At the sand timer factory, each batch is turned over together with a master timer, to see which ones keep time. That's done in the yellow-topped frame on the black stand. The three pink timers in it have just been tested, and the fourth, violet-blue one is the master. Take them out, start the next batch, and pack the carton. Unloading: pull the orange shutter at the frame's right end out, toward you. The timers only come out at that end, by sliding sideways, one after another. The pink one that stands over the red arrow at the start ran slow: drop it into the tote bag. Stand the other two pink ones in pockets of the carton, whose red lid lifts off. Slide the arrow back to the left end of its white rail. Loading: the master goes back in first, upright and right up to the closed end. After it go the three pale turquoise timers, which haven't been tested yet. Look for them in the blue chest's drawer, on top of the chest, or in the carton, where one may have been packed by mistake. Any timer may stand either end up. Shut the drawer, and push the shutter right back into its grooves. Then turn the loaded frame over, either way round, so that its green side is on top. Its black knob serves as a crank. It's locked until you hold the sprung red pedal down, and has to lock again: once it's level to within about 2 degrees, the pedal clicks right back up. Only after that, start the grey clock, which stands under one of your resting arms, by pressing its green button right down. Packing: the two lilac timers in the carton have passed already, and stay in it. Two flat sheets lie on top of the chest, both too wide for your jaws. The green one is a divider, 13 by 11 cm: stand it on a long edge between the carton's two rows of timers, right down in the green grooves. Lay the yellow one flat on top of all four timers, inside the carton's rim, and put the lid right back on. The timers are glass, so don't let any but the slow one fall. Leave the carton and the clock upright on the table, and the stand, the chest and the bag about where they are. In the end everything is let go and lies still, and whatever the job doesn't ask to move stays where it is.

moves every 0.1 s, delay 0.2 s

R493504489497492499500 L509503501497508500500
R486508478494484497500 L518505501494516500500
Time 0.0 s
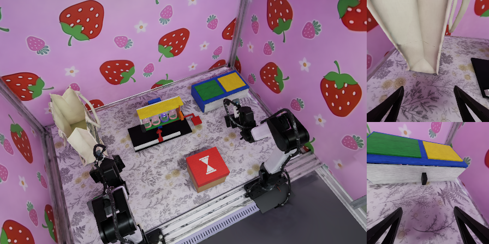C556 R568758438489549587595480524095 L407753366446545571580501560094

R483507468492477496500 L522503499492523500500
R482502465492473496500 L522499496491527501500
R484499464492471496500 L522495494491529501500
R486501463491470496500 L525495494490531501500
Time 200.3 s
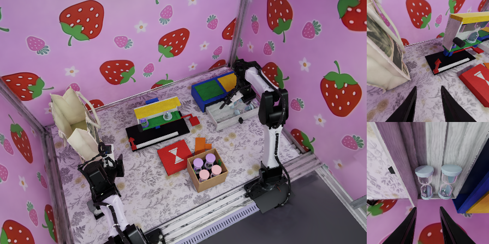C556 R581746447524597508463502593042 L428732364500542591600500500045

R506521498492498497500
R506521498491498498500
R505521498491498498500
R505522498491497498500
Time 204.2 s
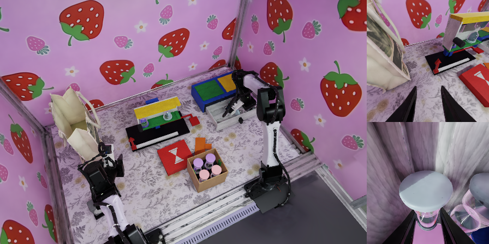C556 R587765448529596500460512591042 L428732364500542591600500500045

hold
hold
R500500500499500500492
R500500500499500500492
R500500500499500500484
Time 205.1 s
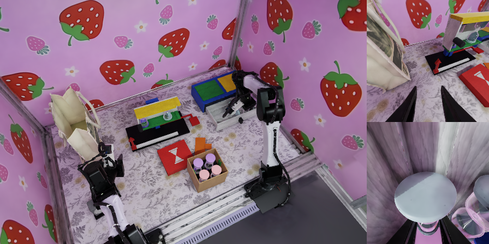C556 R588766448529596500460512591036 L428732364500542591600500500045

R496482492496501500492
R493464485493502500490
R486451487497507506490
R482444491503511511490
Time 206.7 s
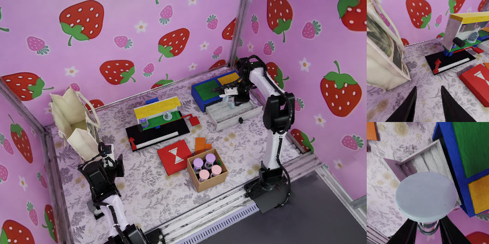C556 R565738439485598508506493600036 L428732364500542591600500500045

R457468500514518521490
R463470500512515518490
R458466499514515521490
R455464502515518523490
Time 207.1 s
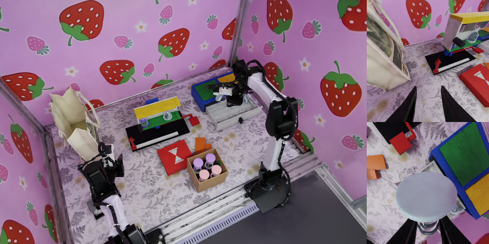C556 R554736436474595516522490597036 L428732364500542591600500500045

R452466498515520526490
R447463499516520528490
R449462503517521529490
R451461506518522530490
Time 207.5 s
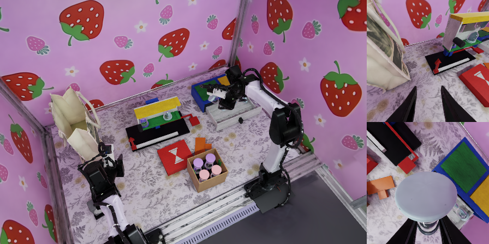C556 R543734431465590526538489592036 L428732364500542591600500500045

R455460508518523530490
R458459509518524531490
R461456511519524532490
R463454512519525532490
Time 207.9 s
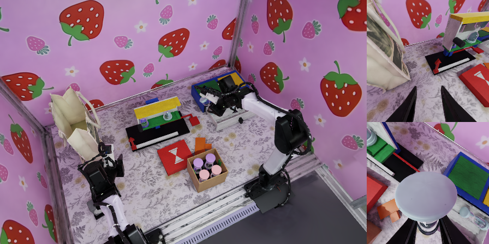C556 R531734427455581538555491583035 L428732364500542591600500500045

R465452513519525533490
R467450513519524534490
R470450513519525535490
R472449512519525535490
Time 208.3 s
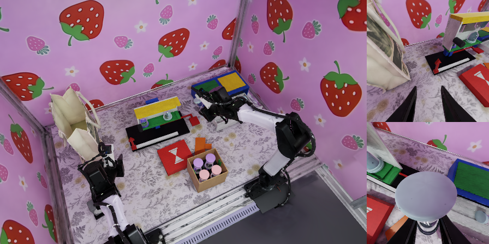C556 R521735425451570552570496571035 L428732364500542591600500500045

R474448512519524536490
R476451511518524536490
R478459510516523534490
R478465508514522532490
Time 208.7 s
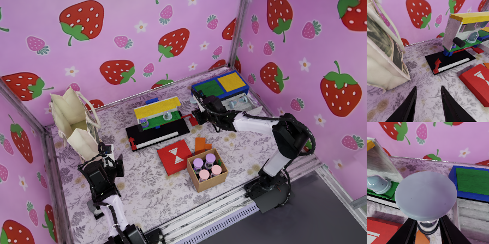C556 R513733424450554568582505557035 L428732364500542591600500500045

R479467506513521530490
R481467506513519529490
R488465506512516526490
R490465507510512522490
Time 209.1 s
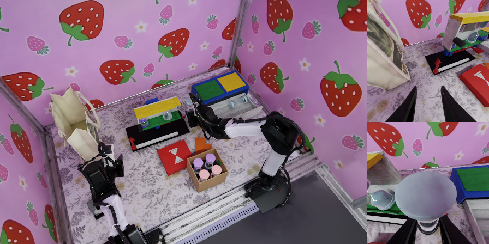C556 R506735424455542579589514544035 L428732364500542591600500500045

R491465507509509519490
R489467506508506517490
R486468505508504516490
R485464505508504516490
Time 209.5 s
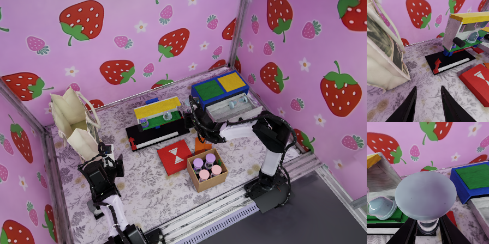C556 R503737425459537583591519537035 L428732364500542591600500500045

R484462505508503516490
R484462505508503516490
R486463504508503515490
R488464504508503515490
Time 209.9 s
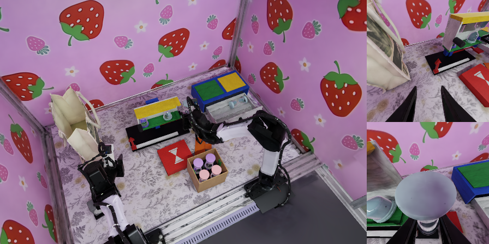C556 R501739425459536584591519536035 L428732364500542591600500500045

R490462503508503515490
R492461504508503515490
R492460503508503515490
R492460503508503515490
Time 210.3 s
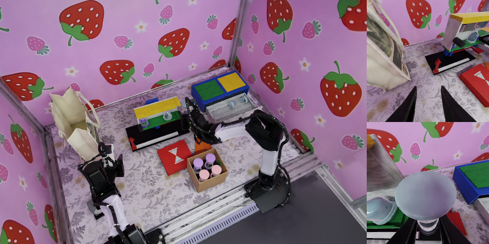C556 R500739425459536584591519536035 L428732364500542591600500500045

R492461503507503515490
R493463503507503514490
R492466503506501513490
R492468501506500512490
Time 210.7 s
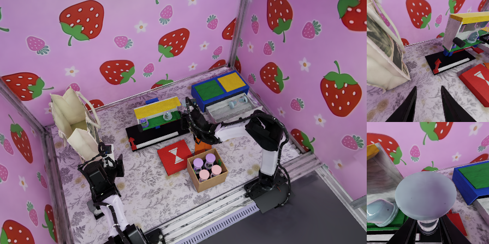C556 R500738426461534585592520534035 L428732364500542591600500500045

R491473500505498510490
R492478498504497508490
R499491500501499503490
R504505501
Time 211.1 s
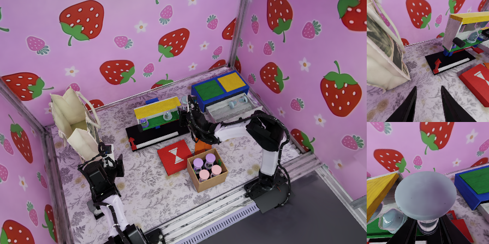C556 R497730426458525587590528535035 L428732364500542591600500500045

R504512501498500495490
R504513501498500495490
R504513500498500495490
R503512500498500495490
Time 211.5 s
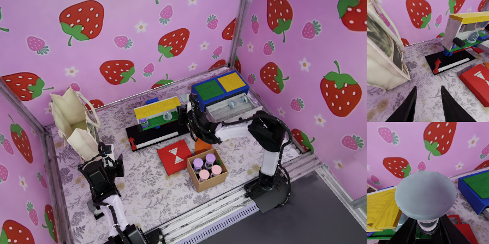C556 R496727426456521587588531536035 L428732364500542591600500500045

R503511500498500496490
R503510500499500497490
R503507500
R502506500
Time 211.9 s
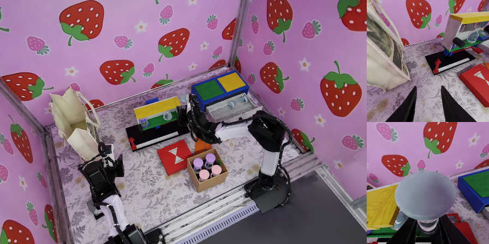C556 R497728426456523587588530536035 L428732364500542591600500500045

R502504501
R501503501
R501503501
hold
